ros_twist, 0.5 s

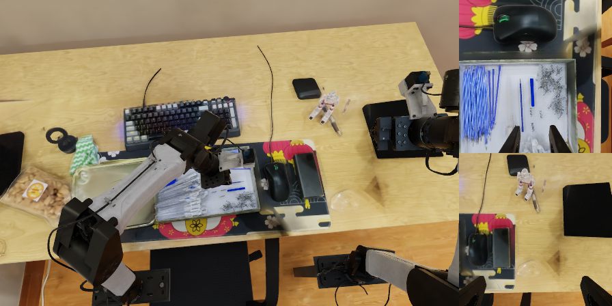R 276 -355 637, 47 -1 -88, 0 -100 1, 95. L 260 25 452, -6 -44 -90, -100 -3 9, 30. Camera 9 28 1214, 39 -2 -92, -7 -100 -1

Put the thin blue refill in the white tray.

right_twist: {linear: {x: 0.000, y: 0.000, z: 0.000}, angular: {x: 0.00, y: 0.00, z: 0.00}}
right_gripper: {position: 0.095}
left_twist: {linear: {x: 0.000, y: 0.000, z: 0.001}, angular: {x: 0.00, y: -0.01, z: 0.00}}
left_gripper: {position: 0.030}
